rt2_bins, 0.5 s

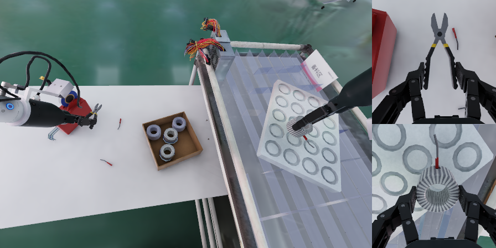R 351 -464 318, 2 5 -100, -29 96 4, 62. L 481 254 119, 38 -29 -88, -35 -92 15, 46. Camera 147 -4 717, 46 -18 -87, -9 -98 15

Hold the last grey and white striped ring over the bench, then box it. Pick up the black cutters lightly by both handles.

0 146 168 126 132 129 97 138 95 127 133 100 130 127 142
